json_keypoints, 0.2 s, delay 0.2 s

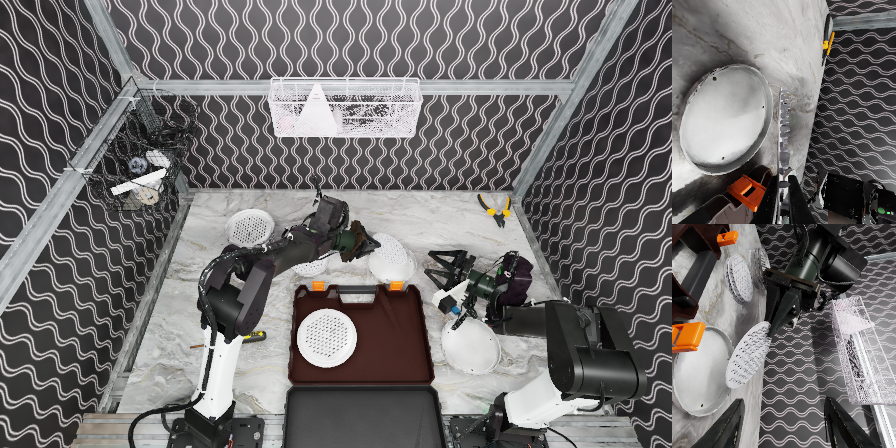R 347 -190 154, 54 83 -9, 17 0 99, 61. L 431 -58 117, 21 -84 -50, 14 -47 87, 10. Camera -123 48 879, 64 0 -77, 0 -100 0
{"right": {"points": [282.1, -290.6, 165.6, 340.4, -190.4, 114.5, 354.2, -190.5, 194.4]}, "left": {"points": [405.9, 42.8, 176.3, 433.7, -65.4, 130.0, 429.3, -51.0, 103.6]}}

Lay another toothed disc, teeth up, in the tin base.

{"right": {"points": [280.5, -294.4, 174.8, 340.4, -190.6, 133.5, 341.8, -191.0, 215.2]}, "left": {"points": [406.6, 42.6, 180.0, 434.2, -64.3, 131.6, 431.1, -53.4, 111.2]}}
